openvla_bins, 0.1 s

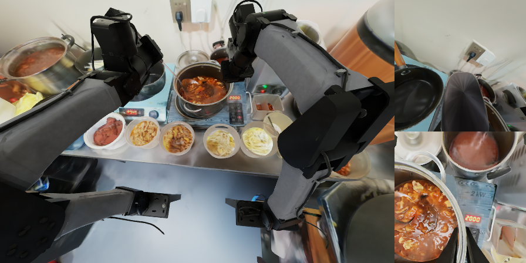R 134 -209 515, -1 4 100, 99 -11 1, 14. L -151 -288 430, 10 -77 63, 84 -28 -47, 10. Camera 551, -4 -43 -90

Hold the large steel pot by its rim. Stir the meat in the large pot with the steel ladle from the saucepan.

128 128 128 128 128 128 0 135 133 131 127 137 124 0
